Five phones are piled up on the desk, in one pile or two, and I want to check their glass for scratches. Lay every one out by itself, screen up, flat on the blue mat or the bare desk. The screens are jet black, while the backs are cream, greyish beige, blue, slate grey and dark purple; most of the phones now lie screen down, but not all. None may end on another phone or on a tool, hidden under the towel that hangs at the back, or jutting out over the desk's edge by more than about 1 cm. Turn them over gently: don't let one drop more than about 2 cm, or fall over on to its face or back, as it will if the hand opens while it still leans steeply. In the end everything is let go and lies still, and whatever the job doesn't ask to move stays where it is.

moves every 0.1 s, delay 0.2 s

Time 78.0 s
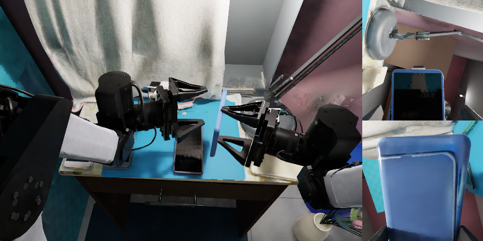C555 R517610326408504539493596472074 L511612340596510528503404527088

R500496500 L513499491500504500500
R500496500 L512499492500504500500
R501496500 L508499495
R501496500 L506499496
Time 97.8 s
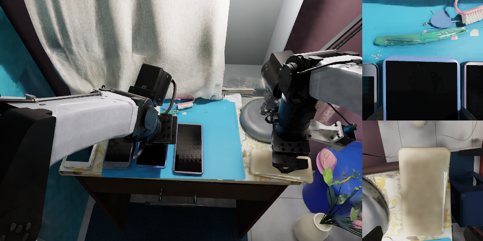C555 R557636321516599498483501401088 L481642341503590543600499494074

R501520501 L499509499
R501518501 L499505499
R501518500 L499504498
R502517499 L498505497
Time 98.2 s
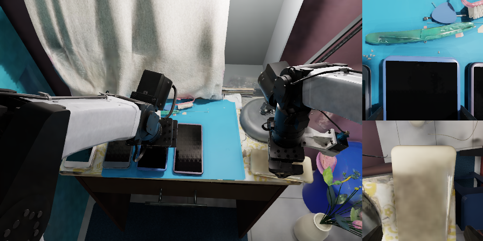C555 R557642322516599498483501401088 L481646342503590542600499494074

R502517498 L498505496
R502516497 L498505496
R502517497 L498505496
R502514497 L498505496
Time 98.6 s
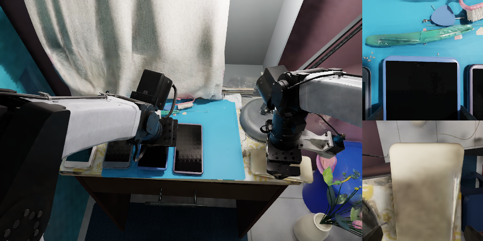C555 R557645322516599499483502401088 L482646342503590543600499494074

R502511497 L498505496
R502509497 L498505496
R502508496 L498505496
R502508495 L498505496
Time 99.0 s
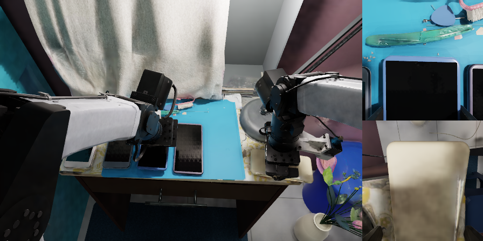C555 R557646323516599499483502401088 L482646342503590543600499494074

R502508495 L498504497
R502508495 L499503498
R502508496
R502508495
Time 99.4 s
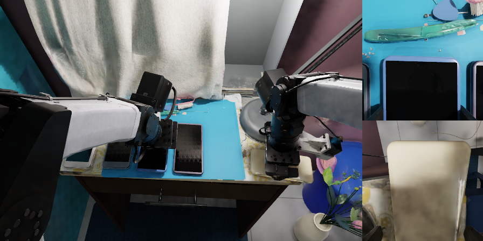C555 R557647323516599499483502401088 L481647341503591542600499494074

R502508495
R502508495
R502508495
R502507496
R502506496
R502504498
R501502499
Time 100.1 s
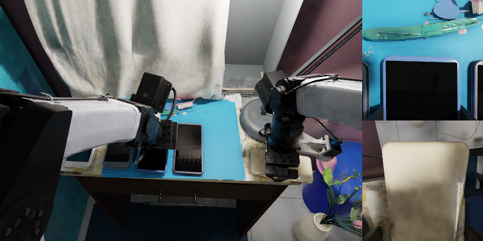C555 R557648322516599498483501401088 L481647341503591542600499494074

R501502499
R502502499
R501502499
R501502499
R501502499
R502502499
R501502499
R501502499
R501502499
R501502499500501500472 L500499500500499500514
R501502499500501500472 L500499500500500500509
R501501499500501500485 L500500500500500500505
